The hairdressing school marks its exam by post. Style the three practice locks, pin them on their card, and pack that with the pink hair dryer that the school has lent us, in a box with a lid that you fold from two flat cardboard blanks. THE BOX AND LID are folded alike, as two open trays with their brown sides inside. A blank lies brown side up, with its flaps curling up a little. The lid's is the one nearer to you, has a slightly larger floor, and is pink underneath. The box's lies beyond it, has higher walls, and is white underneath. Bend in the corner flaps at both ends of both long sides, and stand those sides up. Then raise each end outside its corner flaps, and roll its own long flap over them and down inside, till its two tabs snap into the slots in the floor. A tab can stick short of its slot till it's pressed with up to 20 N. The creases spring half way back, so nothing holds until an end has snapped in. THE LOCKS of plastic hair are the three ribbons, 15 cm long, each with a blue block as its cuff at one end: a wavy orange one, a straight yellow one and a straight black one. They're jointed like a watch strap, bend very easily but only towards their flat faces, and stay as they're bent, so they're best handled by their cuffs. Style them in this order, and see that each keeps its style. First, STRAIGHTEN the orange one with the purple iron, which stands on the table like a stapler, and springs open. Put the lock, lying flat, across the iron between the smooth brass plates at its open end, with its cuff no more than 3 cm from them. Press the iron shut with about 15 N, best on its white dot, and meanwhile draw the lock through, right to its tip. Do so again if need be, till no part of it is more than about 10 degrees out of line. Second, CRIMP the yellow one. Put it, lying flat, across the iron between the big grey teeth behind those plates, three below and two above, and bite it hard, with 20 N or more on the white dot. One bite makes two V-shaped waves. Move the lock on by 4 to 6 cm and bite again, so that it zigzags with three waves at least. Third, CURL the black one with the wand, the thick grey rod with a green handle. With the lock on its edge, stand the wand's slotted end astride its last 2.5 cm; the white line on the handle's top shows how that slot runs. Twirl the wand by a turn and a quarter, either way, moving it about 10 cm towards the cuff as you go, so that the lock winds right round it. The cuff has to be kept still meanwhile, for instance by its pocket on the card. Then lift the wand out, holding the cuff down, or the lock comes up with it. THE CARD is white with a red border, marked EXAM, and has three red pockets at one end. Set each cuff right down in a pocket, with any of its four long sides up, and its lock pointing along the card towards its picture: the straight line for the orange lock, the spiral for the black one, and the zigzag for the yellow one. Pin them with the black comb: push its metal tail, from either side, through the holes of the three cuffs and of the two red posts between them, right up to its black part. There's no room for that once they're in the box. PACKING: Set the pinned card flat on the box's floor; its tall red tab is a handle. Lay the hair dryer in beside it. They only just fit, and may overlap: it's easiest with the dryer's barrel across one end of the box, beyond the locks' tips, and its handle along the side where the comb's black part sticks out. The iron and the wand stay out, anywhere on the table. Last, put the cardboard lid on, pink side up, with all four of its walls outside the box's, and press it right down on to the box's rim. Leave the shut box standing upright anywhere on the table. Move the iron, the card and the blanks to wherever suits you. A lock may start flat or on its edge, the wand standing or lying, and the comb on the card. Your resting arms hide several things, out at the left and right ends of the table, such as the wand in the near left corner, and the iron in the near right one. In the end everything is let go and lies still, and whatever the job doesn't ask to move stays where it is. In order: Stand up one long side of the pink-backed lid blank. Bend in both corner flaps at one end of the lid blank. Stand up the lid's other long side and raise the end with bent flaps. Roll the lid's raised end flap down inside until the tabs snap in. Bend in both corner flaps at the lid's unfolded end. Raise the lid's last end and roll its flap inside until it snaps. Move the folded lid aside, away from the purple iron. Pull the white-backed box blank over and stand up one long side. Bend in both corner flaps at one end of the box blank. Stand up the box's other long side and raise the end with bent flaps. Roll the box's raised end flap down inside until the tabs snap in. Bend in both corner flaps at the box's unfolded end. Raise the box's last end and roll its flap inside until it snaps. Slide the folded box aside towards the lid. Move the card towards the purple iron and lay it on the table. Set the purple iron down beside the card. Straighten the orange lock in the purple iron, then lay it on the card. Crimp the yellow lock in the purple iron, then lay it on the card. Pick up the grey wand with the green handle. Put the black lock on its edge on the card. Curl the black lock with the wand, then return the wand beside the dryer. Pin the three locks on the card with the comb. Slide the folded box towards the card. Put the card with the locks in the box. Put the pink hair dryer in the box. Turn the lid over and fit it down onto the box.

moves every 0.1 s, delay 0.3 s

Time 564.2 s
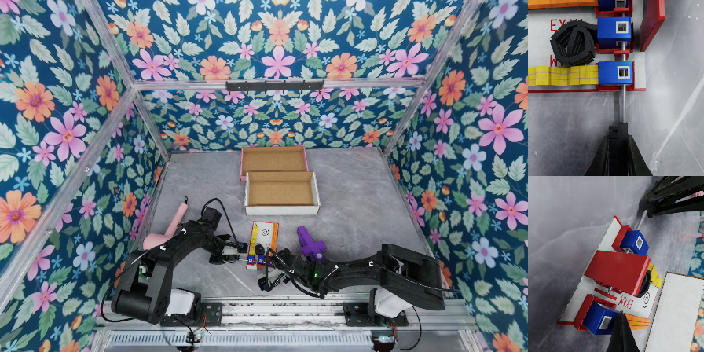C552 R502719323445565552465425557000 L469721323549587493486500401016

R506508497498500497500 L511501500
R506508497498500497500 L509501501
R506508497498500497500 L509501501
R506508497498500497500 L509501501
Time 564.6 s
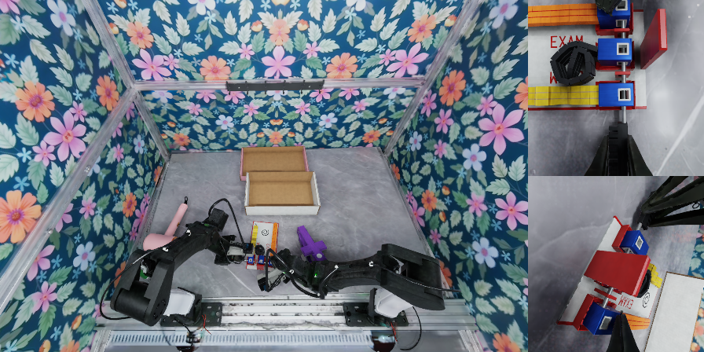C552 R502719323445565552465425557000 L474721323549587493487500401016

R506508497498500497500 L509501501
R506508497498500497500 L506501502
R506508497498500497500 L503501502
R505504498499500497500 L502501502
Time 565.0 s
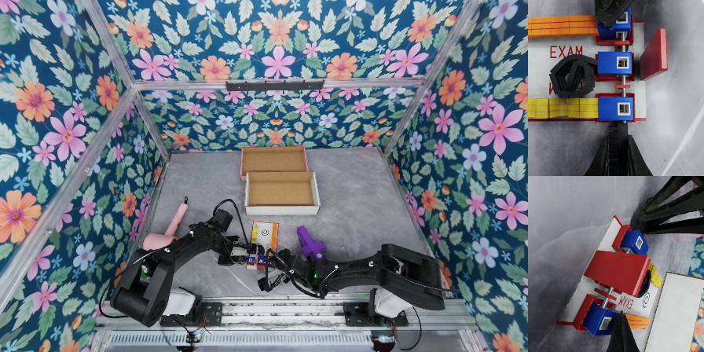C552 R502719323445565552465425557000 L477721322549587493487499401016

R504500498 L502501502
R503498499 L502501502
R502495499499500498500 L502501502
R500491500500500499500 L501501502
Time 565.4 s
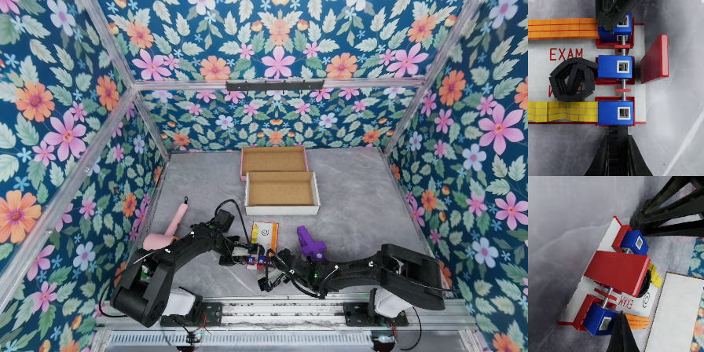C552 R502719323445565552465425557000 L477721322549587493488499401016

R499489500 L500501502
R498489501500500501500 L499501502
R497489501 L499501502
R496489501 L499501502
